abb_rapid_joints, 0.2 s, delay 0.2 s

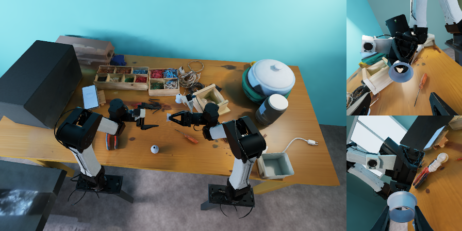R joints 24 110 43 68 -69 52, 296 -3 176, -5 100 1, 62 4 -79, 33. L joints -15 104 33 69 73 22, 295 68 171, 5 -100 -1, -93 -4 -37, 79. Camera -133 -33 935, 50 3 -86, 8 -100 2
T_ROB_R: MoveAbsJ [24.4,110.2,42.5,68.1,-68.8,52.1], vmax, fine, tool0;
T_ROB_R: g_MoveTo 32.7;
T_ROB_L: MoveAbsJ [-14.6,104.2,33.5,69.5,72.7,22.4], vmax, fine, tool0;
T_ROB_L: g_MoveTo 78.8;

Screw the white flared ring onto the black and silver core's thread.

T_ROB_R: g_MoveTo 27.7;
T_ROB_L: MoveAbsJ [-14.6,104.5,33.7,71.3,72.7,21.9], vmax, fine, tool0;
T_ROB_L: g_MoveTo 79.3;
